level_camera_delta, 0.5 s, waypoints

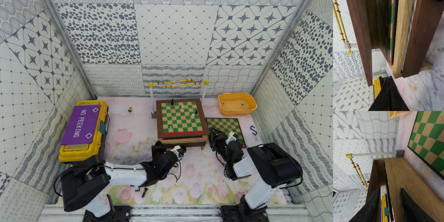R 251 761 471, -31 14 94, 1 99 -15, 40. L -33 742 392, -7 33 94, 3 94 -33, 0. Camera 879, 1 78 63, 100 -1 0

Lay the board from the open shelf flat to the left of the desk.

R500500500500500500499 L498501533501500500500
